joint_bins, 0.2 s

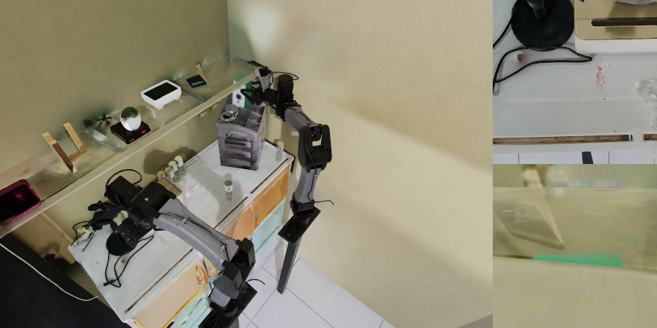R joints -36 90 77 14 -47 1, 448 -394 338, 98 19 2, 19 -98 -1, 54. L joints 12 77 98 -84 7 11, 276 262 253, 46 -2 -89, -2 -100 2, 92. Camera -212 374 946, 45 -52 -73, -76 -65 0

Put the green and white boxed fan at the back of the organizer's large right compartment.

128 128 128 128 128 128 216 128 128 128 128 128 128 255
